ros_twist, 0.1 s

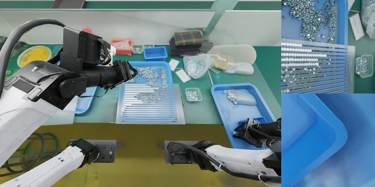R 90 -459 20, -1 2 -100, -82 57 1, 27. L 278 52 225, 48 -55 -68, 3 -77 64, 62. Camera 52 2 559, 41 1 -91, 1 -100 0

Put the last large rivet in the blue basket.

right_twist: {linear: {x: 0.006, y: -0.006, z: 0.033}, angular: {x: -0.14, y: -0.04, z: -0.02}}
right_gripper: {position: 0.000}
left_twist: {linear: {x: 0.000, y: 0.000, z: 0.000}, angular: {x: 0.00, y: 0.00, z: 0.00}}
left_gripper: {position: 0.062}
